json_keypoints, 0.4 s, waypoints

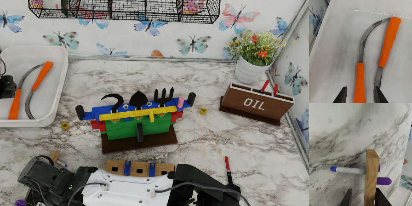R 169 256 42, 8 65 -76, 16 74 65, 34. L 511 429 81, 64 9 -76, 15 -99 1, 39. Camera 1 -4 698, 59 -7 -80, -3 -100 6
{"right": {"points": [158.9, 177.5, 132.5, 164.6, 235.5, 24.2, 173.3, 275.5, 59.5]}, "left": {"points": [434.7, 417.7, 172.9, 515.8, 399.5, 81.3, 506.9, 457.9, 81.0]}}

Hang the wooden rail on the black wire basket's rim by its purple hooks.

{"right": {"points": [157.4, 180.1, 136.0, 163.0, 240.6, 29.1, 171.7, 279.8, 65.4]}, "left": {"points": [432.8, 417.4, 205.8, 512.6, 398.5, 113.2, 503.6, 457.6, 112.7]}}
